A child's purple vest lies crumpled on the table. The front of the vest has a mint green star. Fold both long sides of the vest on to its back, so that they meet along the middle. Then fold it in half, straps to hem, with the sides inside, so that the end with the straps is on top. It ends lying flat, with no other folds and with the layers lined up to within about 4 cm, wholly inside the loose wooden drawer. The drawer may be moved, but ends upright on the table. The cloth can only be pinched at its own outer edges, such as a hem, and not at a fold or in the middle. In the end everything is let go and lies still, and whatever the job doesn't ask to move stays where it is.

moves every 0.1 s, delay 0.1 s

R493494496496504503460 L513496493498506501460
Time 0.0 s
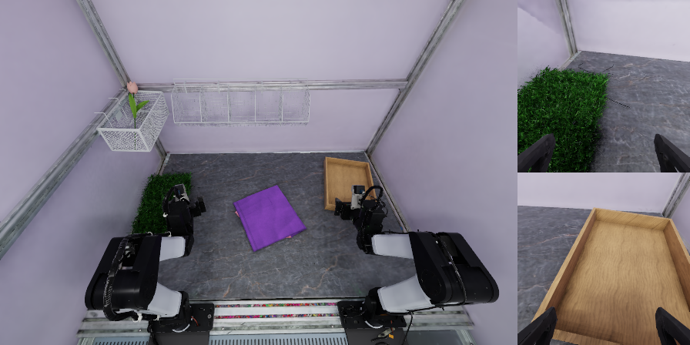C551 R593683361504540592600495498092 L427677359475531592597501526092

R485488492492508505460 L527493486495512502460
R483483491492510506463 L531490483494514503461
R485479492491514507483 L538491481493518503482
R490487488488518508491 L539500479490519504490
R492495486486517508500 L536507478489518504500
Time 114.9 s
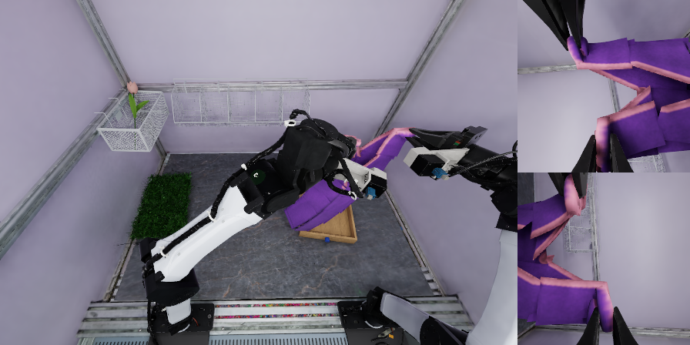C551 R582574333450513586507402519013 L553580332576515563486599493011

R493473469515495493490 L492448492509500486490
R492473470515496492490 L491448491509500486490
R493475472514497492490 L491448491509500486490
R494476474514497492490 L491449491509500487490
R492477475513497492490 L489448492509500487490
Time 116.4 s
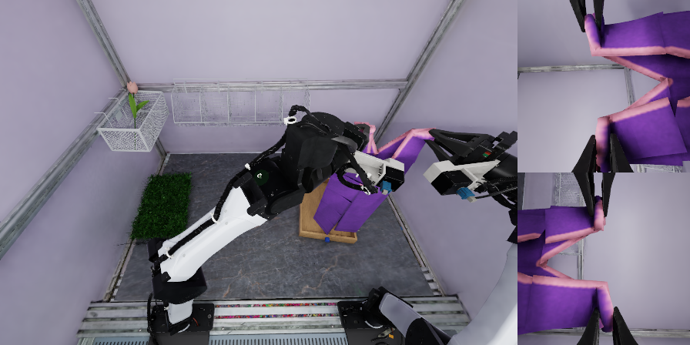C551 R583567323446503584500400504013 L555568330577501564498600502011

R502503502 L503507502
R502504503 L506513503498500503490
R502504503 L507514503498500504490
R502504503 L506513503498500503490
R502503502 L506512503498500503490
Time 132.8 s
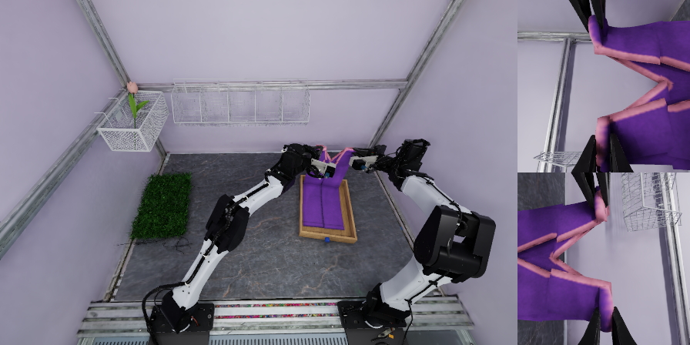C551 R593642388444527578505407536012 L563644392575509566496599491011

R489491460491500500490 L489484464486499501490
R489497454491500500490 L492489459485499501490
R488509450489500500490 L491504455482499503490
R488518448488499501490 L492511454481499503490
R490522448488500501490 L491514455482499503490
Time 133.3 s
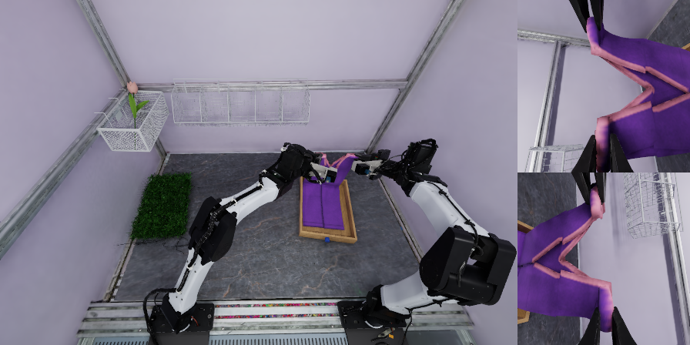C551 R589638375443533575507411544012 L559640378575522562495596472011

R491524447488500501490 L489515455482498503490
R494518460491500500490 L492509469487498503490
R495520462492500500490 L492511469488498502490
R496525461491500500490 L492515468488498502490
R494532453489500501490 L489523461486498503490
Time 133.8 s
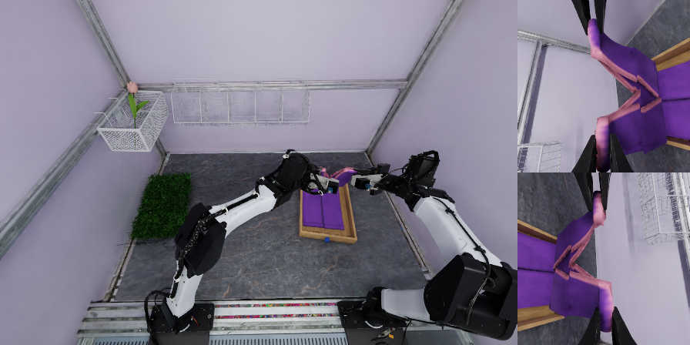C551 R586641362442539572507415552012 L557644365574533558493590457011

R494534453489500501490 L491525459487499503490
R494535454490500501490 L492525461488499502490
R494539456490500501490 L492528463488499502490
R495530467492499501490 L494518476492498501490
R496531470493499500490 L495519478493498500490
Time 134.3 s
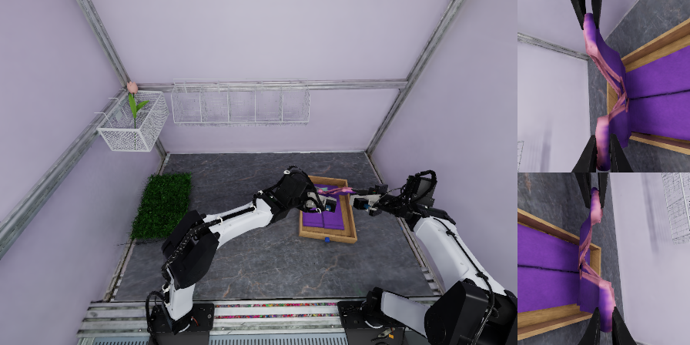C551 R583653346442546567508422561012 L554657349573547551489580441011

R496533470494499500490 L495520479494498500490
R495542465493499501490 L494527474493499500490
R496531472495499501490 L497517480495499500490
R496531476496499500490 L499518483496499499490
R496533478498499500490 L499520484497499498490
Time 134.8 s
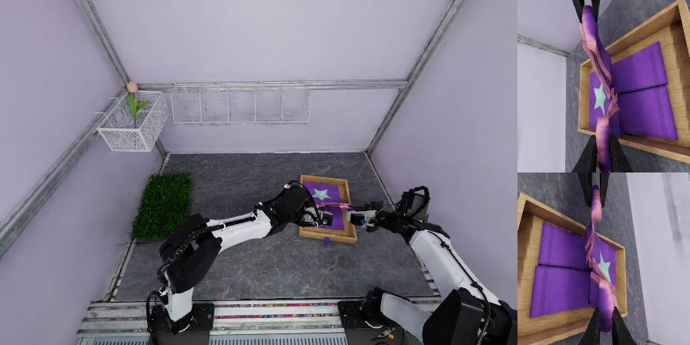C551 R582665338442551563509427567012 L552668341571553546488574433011

R496542474497499501490 L498530481496499499490
R497532480 L498523485497499500490
R498530484499499500490 L501525489498499499490
R497533487500499500490 L501531491498499499490
R496545484498499501490 L499546489497499501490
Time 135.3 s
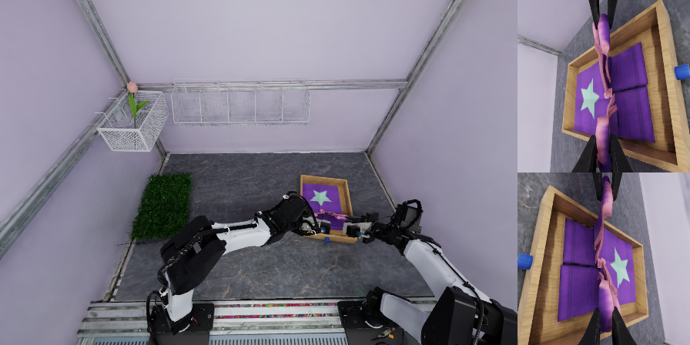C551 R581677332442554562509429570012 L551676336572553545490571430011

R497536486497499501490 L499542490497500502490
R499518491 L500528493
R500504496 L497523494497500504490
R499503495501499500515 L496523494496500505515
R498504493500499501515 L496524494496500506515
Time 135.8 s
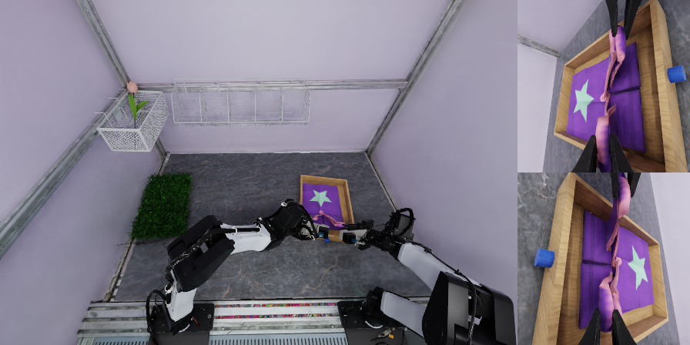C551 R581686330442555560509431572012 L552681335574551545493572431011

R498505492499499501513 L496522494497500506513
R498505492 L497514495498500504500
R497504493 L498503499
R497501495 L500497502
R506483495496503499500 L489478504498497504500
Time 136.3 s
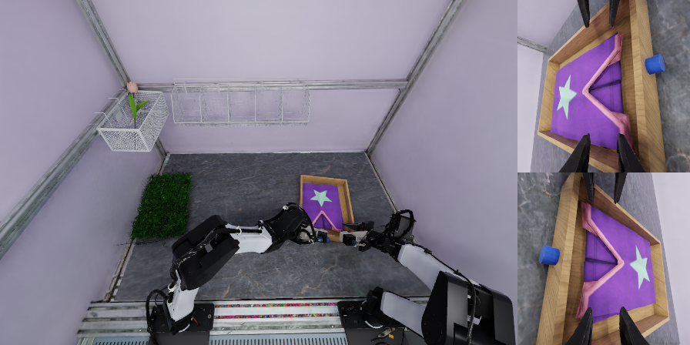C551 R581687329442555560508430571025 L551688332571556542489568428025

R517464495493507495500 L479459505496495508500
R519446497490510491500 L468442508495493510500
R518441498486511488500 L462427511496492508500
R510449492480513488500 L451435512495492509500
R506456488476514489500 L443452508493492512500
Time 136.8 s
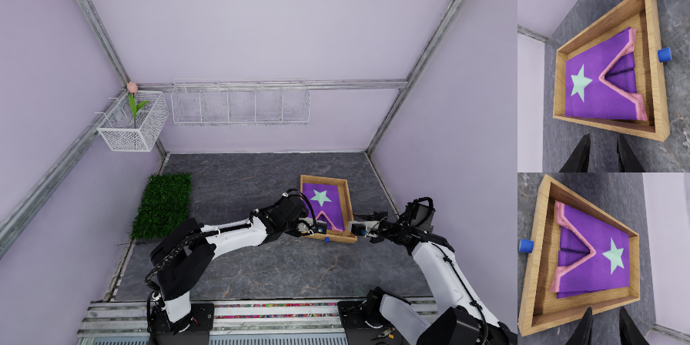C551 R586670330450559564508429570025 L545675333564563543487565425025

R505476487480512492500 L449471503493494512500
R507493487485510495500 L461481499494496510500
R507509489488508498500 L472486497496499507500
R505508493491506498500 L479485499498500505500
R504503497495504498500 L483480501
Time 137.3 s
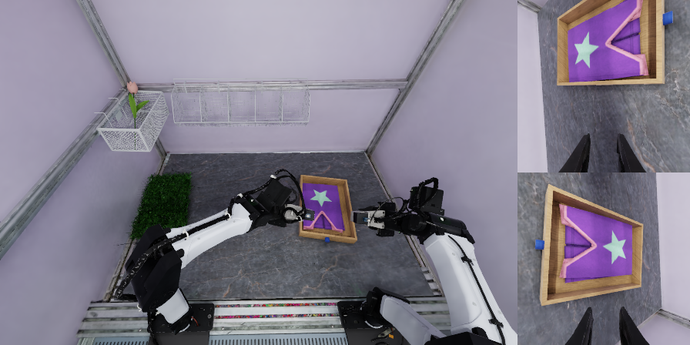C551 R587658328461573557509442581025 L528665336551575542487555418025

R504501500497504498500 L488476502
R503499501499502499500 L491474502503501499500
R502497503 L492474502503501498500
R501497503 L492475503503501498500
R501497503 L492475503503501498500
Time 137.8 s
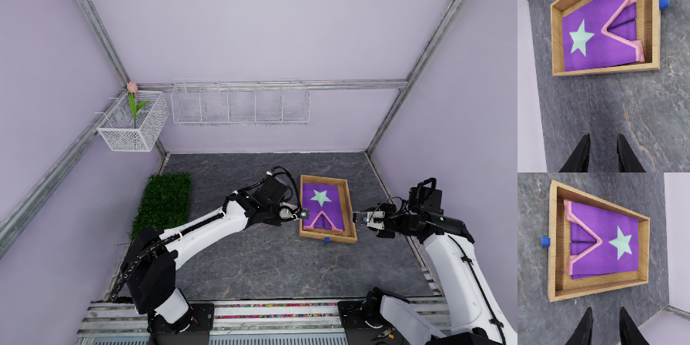C551 R587659327464575555511445583025 L523664336547578541486553416025

R500498502 L495476503503501498500
L499477502503502497500
L500478502503502497500
L500480502504502497500
L501479502504502497500
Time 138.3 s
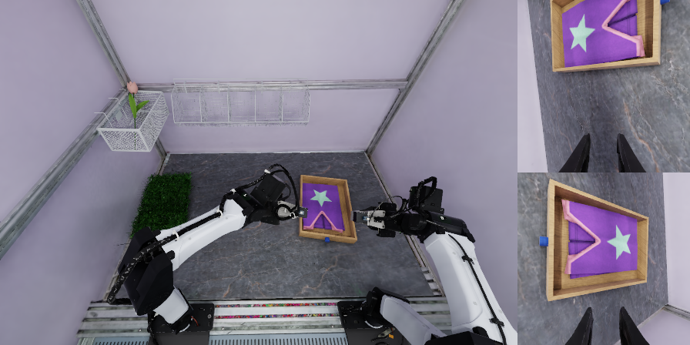C551 R588659327464575555511445583025 L521663336546579541486552416025

L501479502504502497500
L501481502503502497500
L501487501502502497500
L501496499
L501502498
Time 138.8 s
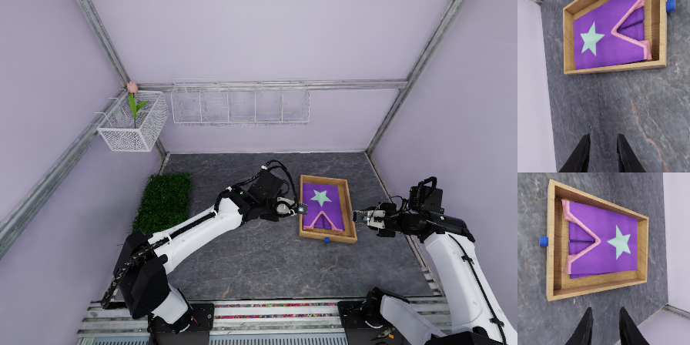C551 R588659327464575555511445583025 L521657337549576544487556418025

L501503499
L500503499
L500504499
L500503500
L500503500
L500503500
L500503500
L500503500
L500503500
L500503500
L500503500
L500503500
L500503500
L500503500
L500503500
L500503500
hold
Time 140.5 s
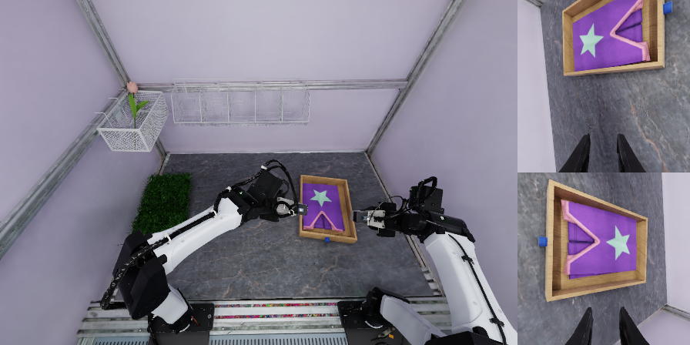C551 R588659328464575555511444582025 L521657337550576543486555418025

hold
hold
